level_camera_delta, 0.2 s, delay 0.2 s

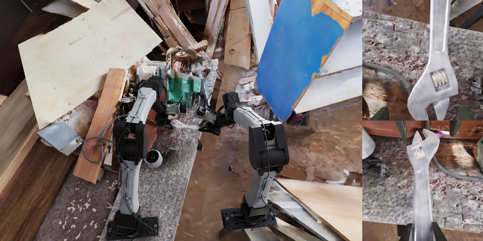R 78 880 517, -75 66 9, 16 4 99, 21. L -56 876 551, 44 89 -7, -11 -2 -99, 71. Camera 973, -1 85 53, 100 2 0

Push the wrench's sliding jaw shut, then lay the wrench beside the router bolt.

R499494499502499502479 L499502499500500501500
